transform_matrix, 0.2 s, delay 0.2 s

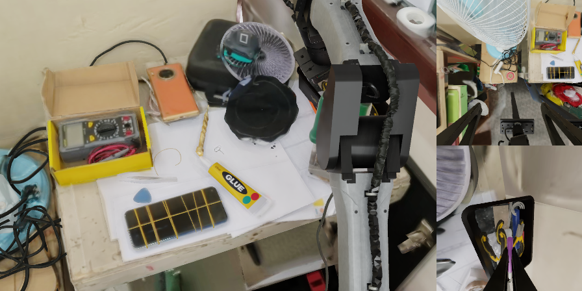R 503 -410 80, 12 -44 -89, 1 -89 45, 7. L 278 250 289, 44 0 -90, 2 -100 1, 93. Camera -40 1 688, 58 -19 -79, -30 -95 1
right matrix: 0.993 0.008 0.120 0.503 0.061 -0.894 -0.444 -0.410 0.104 0.448 -0.888 0.080; gripper: 0.007
left matrix: 0.897 0.017 0.443 0.278 0.020 -1.000 -0.001 0.250 0.442 0.010 -0.897 0.289; gripper: 0.093

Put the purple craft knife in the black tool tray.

right matrix: 0.993 0.008 0.121 0.502 0.061 -0.893 -0.445 -0.415 0.105 0.449 -0.887 0.075; gripper: 0.000
